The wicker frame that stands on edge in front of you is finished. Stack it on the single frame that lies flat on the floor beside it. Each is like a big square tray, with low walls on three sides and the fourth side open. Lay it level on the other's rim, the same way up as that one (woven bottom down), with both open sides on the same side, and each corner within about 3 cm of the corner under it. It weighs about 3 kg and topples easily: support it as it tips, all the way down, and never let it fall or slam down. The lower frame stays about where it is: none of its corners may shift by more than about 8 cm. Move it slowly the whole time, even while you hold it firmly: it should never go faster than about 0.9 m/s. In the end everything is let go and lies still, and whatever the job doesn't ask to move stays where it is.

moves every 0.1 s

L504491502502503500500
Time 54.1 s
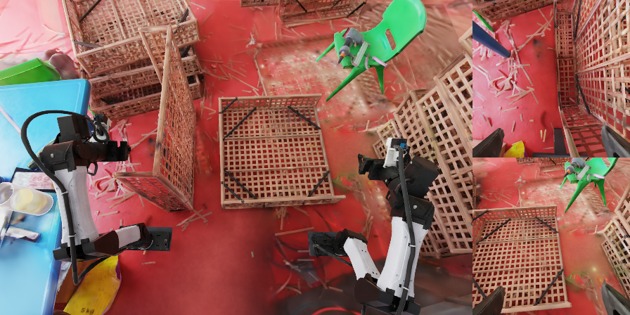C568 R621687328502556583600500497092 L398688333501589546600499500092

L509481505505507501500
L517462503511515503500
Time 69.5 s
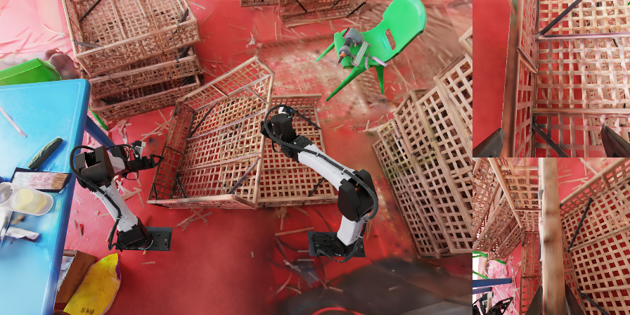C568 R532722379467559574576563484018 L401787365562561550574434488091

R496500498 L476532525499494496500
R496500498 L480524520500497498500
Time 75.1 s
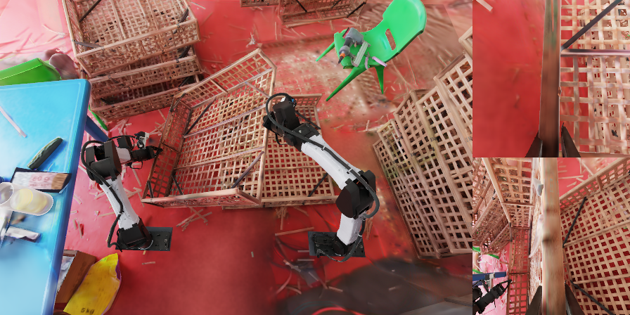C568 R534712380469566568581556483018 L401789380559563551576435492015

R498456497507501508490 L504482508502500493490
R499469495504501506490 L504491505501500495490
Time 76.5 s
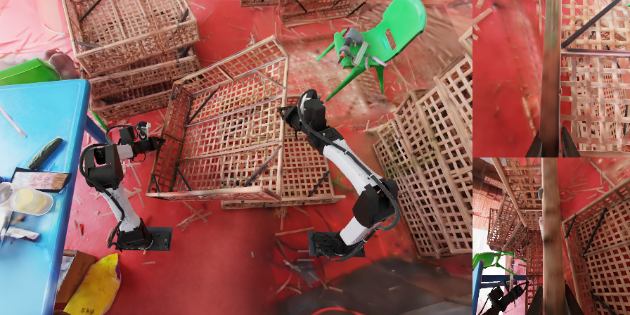C568 R551703384453547574564577491017 L412769383554563556580440492015

R566560507495495510490 L533481486498495519490
R562565505494494511490 L531486486498495520490
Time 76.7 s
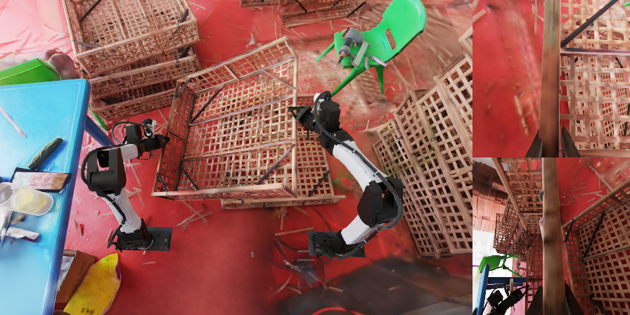C568 R563708387450543575558581492017 L420763382549567555583444493015

R558569504493492511490 L529488490500495521490
R556571507494492512490 L529486493501495522490
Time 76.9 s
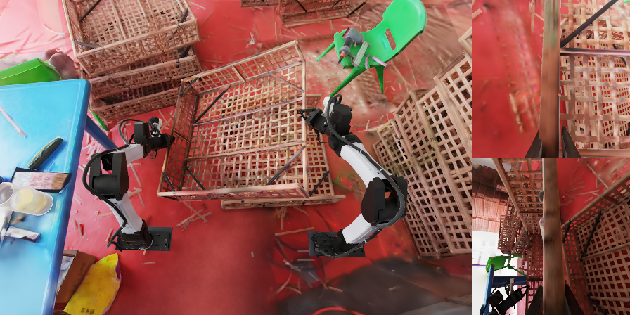C568 R573712388446539574552585493017 L427759381545570555586449495015

R554577511495491513490 L528488495502494523490
R553590510493491512490 L527490497502494525490
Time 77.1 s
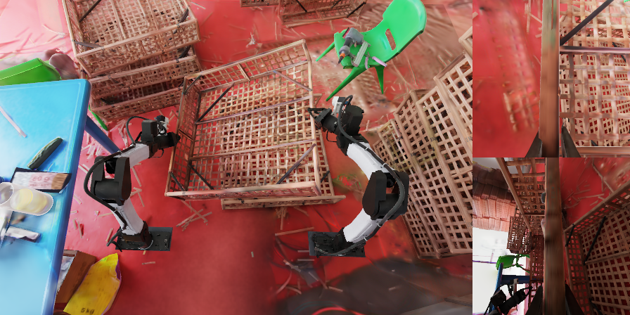C568 R580714391442534574547588497017 L433756380542572555588452495015

R551599509491492512490 L527493499503493526490
R550601506490493513490 L528493504504493527490
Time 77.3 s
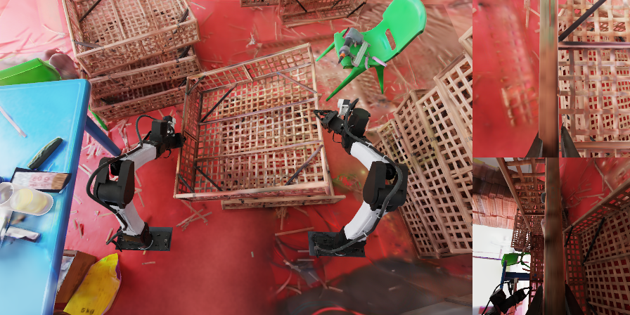C568 R591725395436528572540591500017 L442755377535577553592460497014

R548601507490494514490 L528488509506493527490
R546597509491495514490 L529482515509493526490
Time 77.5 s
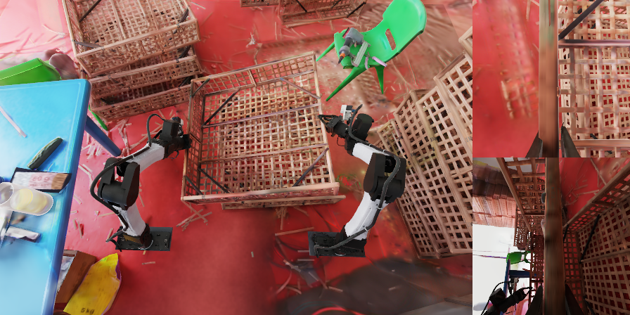C568 R598734396434526570535594499017 L447755375529581550594466500014

R543592512493495514490 L530480520512493526490
R542590512495495514490 L532482524513495526490
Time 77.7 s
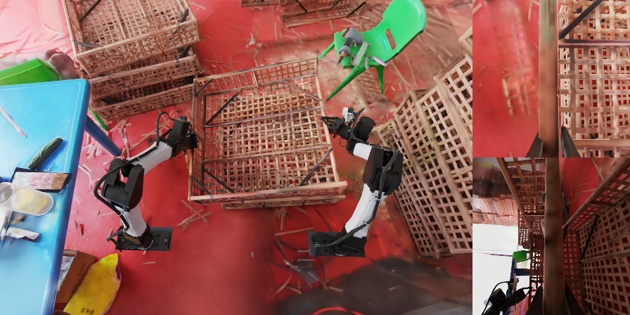C568 R606745400429519568526597501017 L455751375520584551597475503014

R538590508494496513490 L530488525513496525490
R532593502492497512490 L527494522512497525490
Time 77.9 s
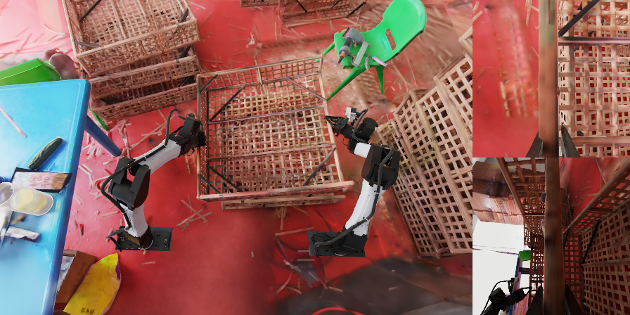C568 R613750405427512567521598505017 L462750376515584552598480504014

R522593496490497511490 L518497520511497524490
R515593494488498511490 L511496520512497524490
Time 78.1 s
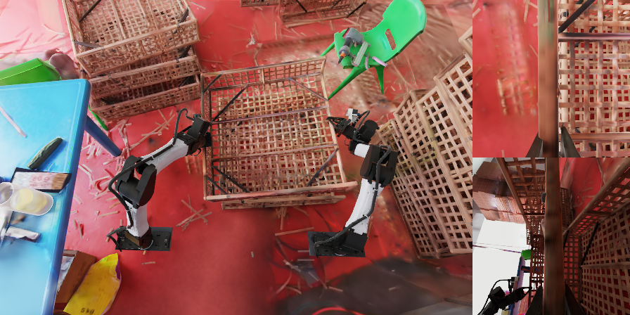C568 R617757407425508566517598508017 L467751375512585551598484505014

R510586491487499510490 L504495522513498523490
R507578489487499509490 L500492523514499522490
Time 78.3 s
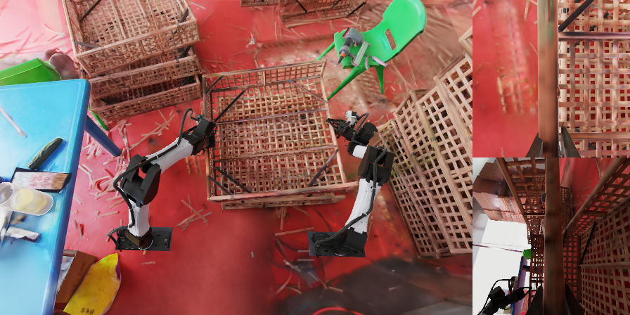C568 R619762408424506565514599507017 L469752375509586550599486506014

R503566486487500507490 L496490524515500520490
R501558485488500506490 L494489524515501519490
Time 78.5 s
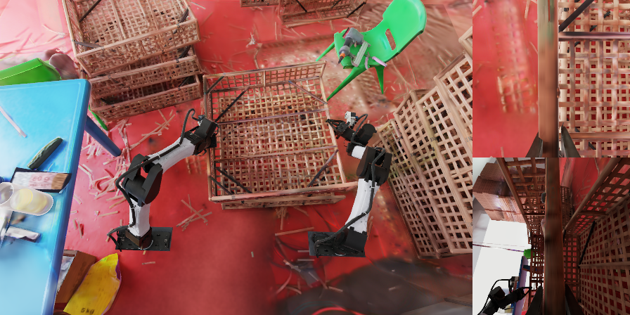C568 R620764409424505565513599507017 L470752375508586550599487507014

R499554483488500505490 L492488523515501519490
R499555483488500505490 L492488523514501519490
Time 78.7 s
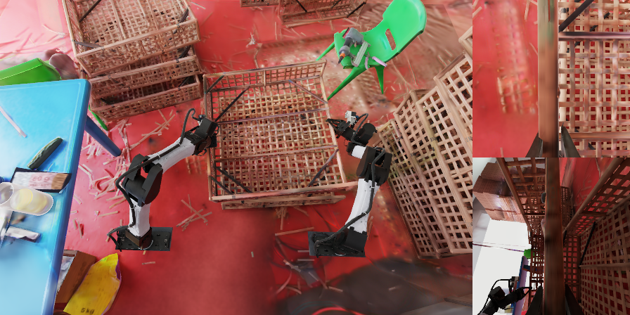C568 R620764409424505565513599508017 L470752375508586550599487507014

R498557482487500505490 L491489522514501519490
R498558481487500505490 L491490522514501519490
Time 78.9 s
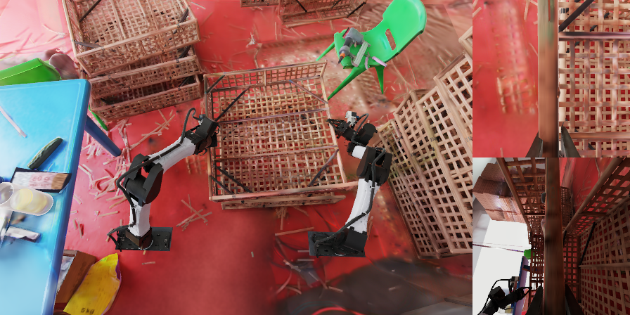C568 R620764409424505565513599508017 L471752376508586550599487507014

R496555482488500505490 L489490521514501518490
R495550484488500505490 L486487520514500518490
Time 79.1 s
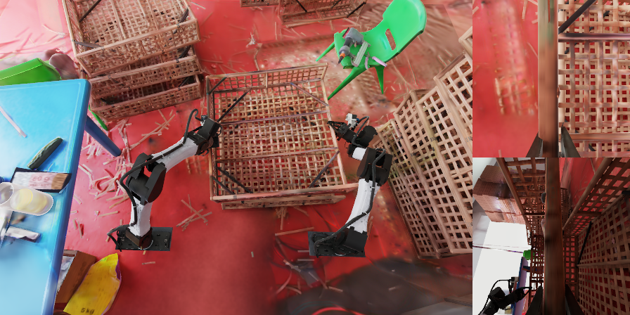C568 R622767408425505566512599506017 L472754376507586550599488506014

R491541487489500504490 L483482519514500517490
R491529490492499503490 L481479519513499516490
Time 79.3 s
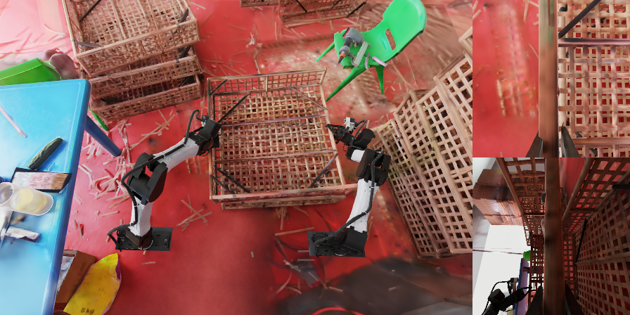C568 R622774406425507566510600500017 L472755377505585552599491505014

R492518492495499502490 L482479517512499515490
R493509495 L483483513510499513490
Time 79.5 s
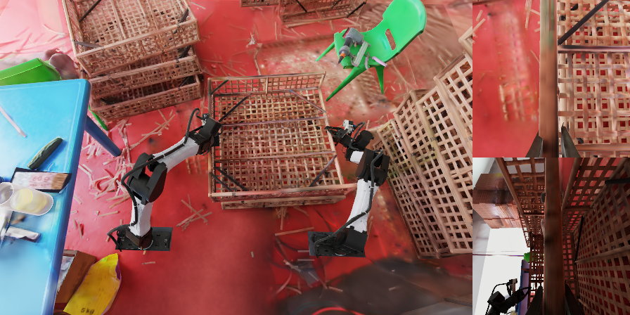C568 R622777405426508566508600496017 L472753378504584554600492505014

R493503496 L482487510508499513490
R494501497 L483489508507498512490
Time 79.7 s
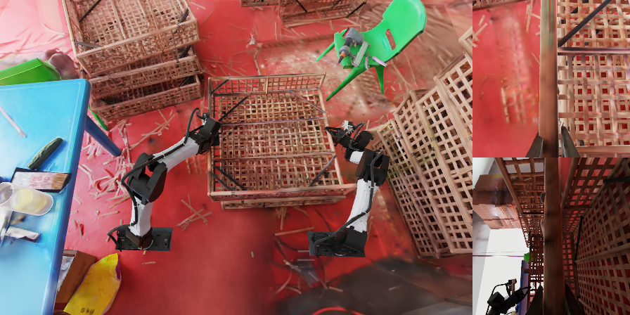C568 R622778405426509566508600495017 L472752379503583556600494504014

R494500498 L484491506506498511490
R496499498 L485492505505498509490
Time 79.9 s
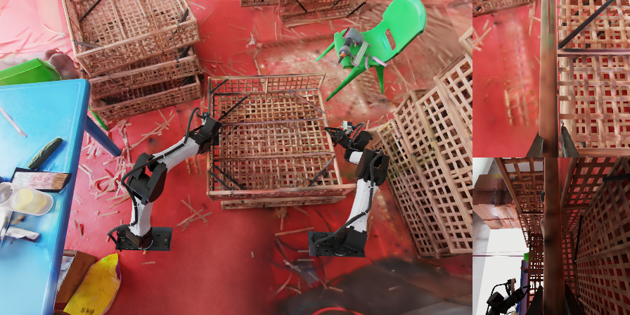C568 R621778405426509566508600495017 L471751380501582557600496503014

R497498499 L487494504504498508490
R498498499 L488494503504498507490
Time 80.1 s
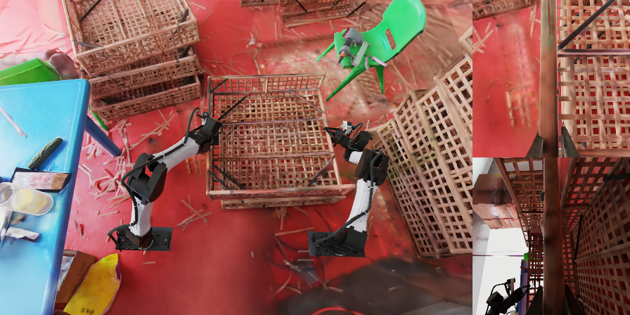C568 R621778405426509566508600495017 L471751380500582558600498503014

R499498499 L489495502503498506490
R499498499 L489496501503497505490
